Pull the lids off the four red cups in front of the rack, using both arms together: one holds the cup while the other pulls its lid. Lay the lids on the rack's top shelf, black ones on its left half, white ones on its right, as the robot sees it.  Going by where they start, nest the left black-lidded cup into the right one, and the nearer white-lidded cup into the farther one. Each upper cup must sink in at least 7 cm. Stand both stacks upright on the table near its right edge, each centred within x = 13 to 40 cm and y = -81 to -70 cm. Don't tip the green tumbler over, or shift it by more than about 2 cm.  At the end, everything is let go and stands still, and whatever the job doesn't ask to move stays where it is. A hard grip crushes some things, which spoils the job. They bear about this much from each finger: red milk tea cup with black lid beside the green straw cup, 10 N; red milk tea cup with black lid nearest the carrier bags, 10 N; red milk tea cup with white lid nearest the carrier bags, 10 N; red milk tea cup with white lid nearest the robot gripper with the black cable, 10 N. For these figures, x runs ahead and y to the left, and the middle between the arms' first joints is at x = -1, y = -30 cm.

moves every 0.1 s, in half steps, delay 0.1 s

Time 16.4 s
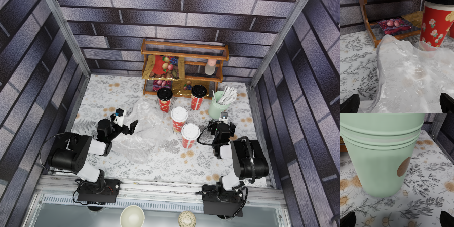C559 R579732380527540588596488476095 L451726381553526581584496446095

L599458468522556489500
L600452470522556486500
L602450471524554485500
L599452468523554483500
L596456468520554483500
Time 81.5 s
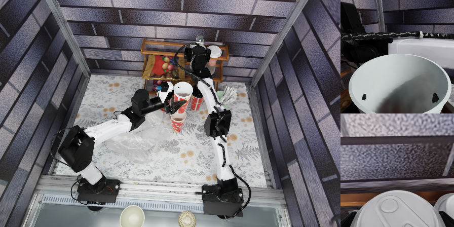C559 R541671463512514598599499488090 L517668378591496541541502409078

R496496498
R496496498
R496492498
R496492498
R496492498
R496492498
R496492498
R496492498
R496492498
R496492498
R496492498503498500514
R496492498
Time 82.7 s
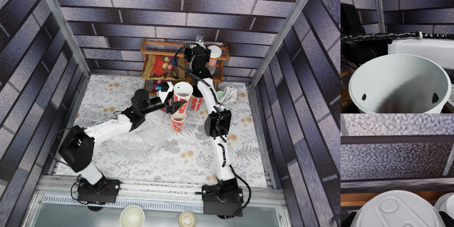C559 R541672463512514598599499487091 L517668378591496541541502409078

R496494498
R497494497
R497494497
R497492497
R497492497
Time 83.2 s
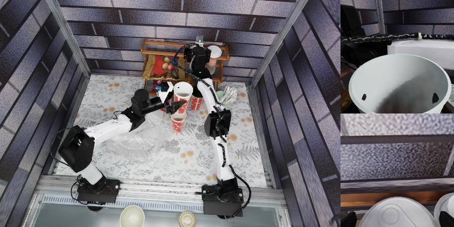C559 R541672463512513598599500487093 L517668378591496541541502409078

R497492497
R496478480 L496516498
R494464466 L492532497499500498500
R491450440 L492548497
R489434420 L495560497
R490426424 L497548500
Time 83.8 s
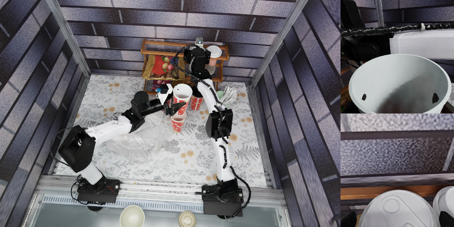C559 R540673459512516598599499488093 L516671377591496540540501409078

R494412419510500499500 L498550501
R498408412514502501500 L500556503
R503422421511502501500 L500554503
R501422428511502501500 L500558503
R502426435513502502500 L498560501
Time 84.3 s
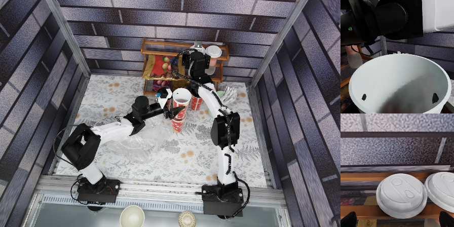C559 R537668446511517598599498489093 L516678377591495540540502409078

R505446448508502501500 L496568501
R507454462508500501500 L498572501
R509454477508500501500 L497572500
R509460479508500501500 L497566500
R508458482508500501500 L496564498
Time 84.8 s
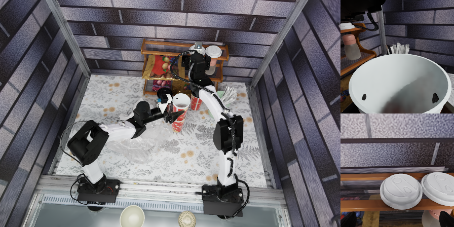C559 R536665440512516598599498488093 L516689377591496540540501409078

R508460482508500501500 L496562498
R509456479508500501500 L496548498
R509456479507500502500 L496542498
R509458479506500500500 L495538497
R509456479506500500500 L495542497
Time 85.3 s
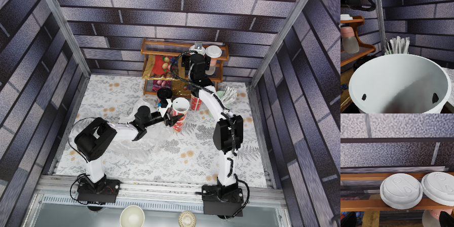C559 R536665441512516598599498488093 L516696377591495540540502409078

R509456479507500502500 L495544497
R509456479507500502500 L495542497
R509456479506500500500 L495538497
R509456479506500500500 L495540497
R510456481506500500500 L495542497
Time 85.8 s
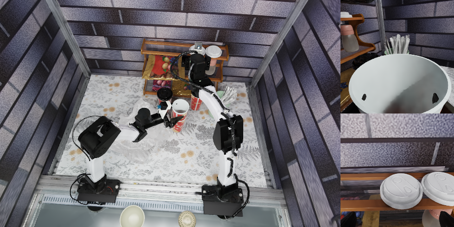C559 R536665441512516598599498488093 L516700377591494540540502409078

R509456479506500500500 L495538497
R509456479507500502500 L495532497
R509456479506500500500 L495526497
R509456479506500500500 L495526497
R509456479507500502500 L495524497
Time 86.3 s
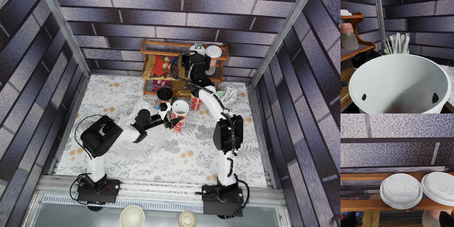C559 R536665441512516598599498488093 L516702377591494540540502409078

R509456479507500502500 L496516498
R509456479506500500500 L497506500
R509456479506500500500
R510456481506500500500
R509456479507500502500
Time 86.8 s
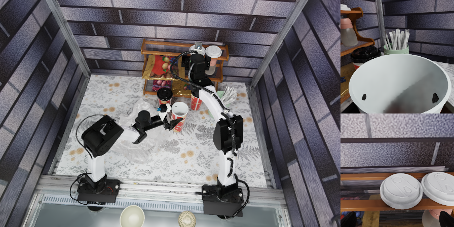C559 R536665441512516598599498488093 L516705377591495540540501409078

R509456479507500502500
R509456479507500502500
R509456479506500500500
R509456479506500500500
R508462482506500500500
R507472486
R507478489
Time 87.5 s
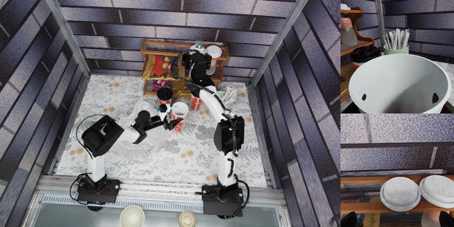C559 R536662440512514598599499488093 L515705376591495540540501409078

R507480489
R507478489
R507478489
R507480489
R507478489
R507478489
R507478489
R507480489
R507478489 L500500500500500500517
R505480490 L500500500500502500517
R505484490 L500500500500500500510
R505484490
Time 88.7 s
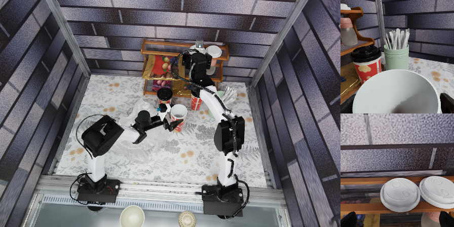C559 R537661439512514598599499488093 L515705377591495540540501409094

R505486490
R505486490
R505486490
R503486492
R499494477 L482498492
R493500464 L466496485498500504500
R483510441 L442490476
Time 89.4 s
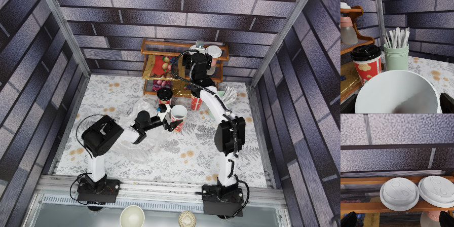C559 R537662438512514598599499488093 L514707376591497541541500409094

R473508428507500499500 L431466472503502503500
R475500437510500502500 L444456474
R478496437513502502500 L443464473504504502500
R481498438513502502500 L437480472501504504500
R480508428510504502500 L424488470498504507500
